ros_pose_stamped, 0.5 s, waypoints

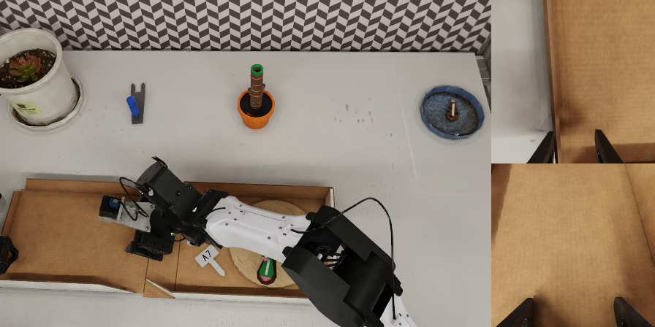R 282 212 16, 5 70 -72, 100 -8 0, 71. L 229 449 31, 25 -5 -97, -6 -100 3, 37. Camera -1 -5 851, 46 1 -89, 1 -100 0
right_pose: {position: {x: 0.2820, y: 0.2116, z: 0.0160}, orientation: {x: -0.680, y: -0.629, z: -0.276, w: 0.257}}
right_gripper: {position: 0.0712}
left_pose: {position: {x: 0.2288, y: 0.4487, z: 0.0314}, orientation: {x: 0.992, y: -0.028, z: 0.125, w: 0.020}}
left_gripper: {position: 0.0367}

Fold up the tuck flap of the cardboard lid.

right_pose: {position: {x: 0.2805, y: 0.2121, z: 0.0122}, orientation: {x: -0.677, y: -0.633, z: -0.272, w: 0.258}}
right_gripper: {position: 0.0703}
left_pose: {position: {x: 0.2287, y: 0.4357, z: 0.0307}, orientation: {x: 0.992, y: -0.030, z: 0.125, w: 0.006}}
left_gripper: {position: 0.0361}
